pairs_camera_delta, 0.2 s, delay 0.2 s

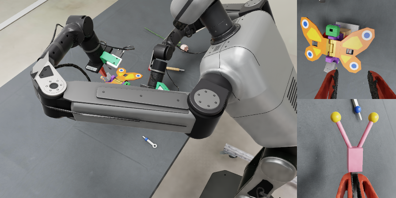R -2 26 1212, -27 96 8, -71 -14 -69, 5. L -155 -105 1057, 22 48 85, -44 83 -35, 29. Camera 983, 0 -67 -74

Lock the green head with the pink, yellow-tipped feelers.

R: position x=+3 y=-12 z=+13 rotation rx=-0.5 ry=+0.4 rz=+1.9 grip=-5 | L: position x=+0 y=+0 z=+0 grip=-1
